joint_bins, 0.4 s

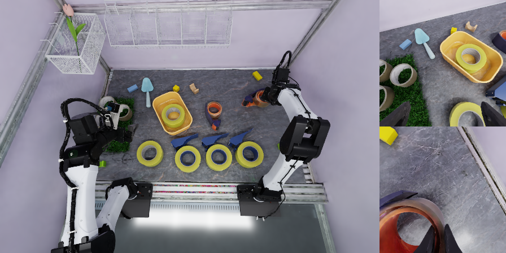R joints -8 116 90 -39 13 17, 473 -409 83, 37 -29 -88, -49 -87 8, 13. L joints 12 50 54 -48 23 21, 265 288 233, 71 -26 -65, -33 -94 1, 91. Camera 0 0 851, 38 3 -93, 2 -100 -3

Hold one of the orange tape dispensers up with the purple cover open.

155 118 120 99 159 190 0 128 128 128 128 128 128 254
